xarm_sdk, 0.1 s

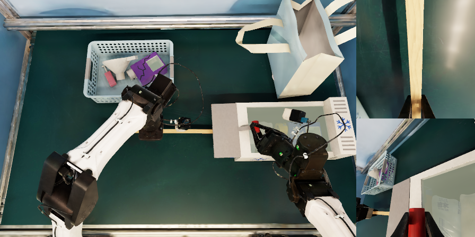R 345 -228 114, 77 44 -47, 1 -74 -67, 20. L 354 86 54, -3 0 -100, -100 0 3, 12. Camera 150 -1 853, 29 1 -96, 0 -100 -1
right.set_servo_cartesian([344.8, -228.3, 114.1, -125.0, -34.8, -38.6])
right.set_gripper_position(184)
left.set_servo_cartesian([353.5, 85.7, 53.7, 178.3, -0.1, -90.3])
left.set_gripper_position(110)

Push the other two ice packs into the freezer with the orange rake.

right.set_servo_cartesian([344.9, -229.6, 112.1, -124.8, -33.5, -38.8])
right.set_gripper_position(0)
left.set_servo_cartesian([354.5, 89.7, 60.3, 179.2, 0.6, -89.5])
left.set_gripper_position(0)
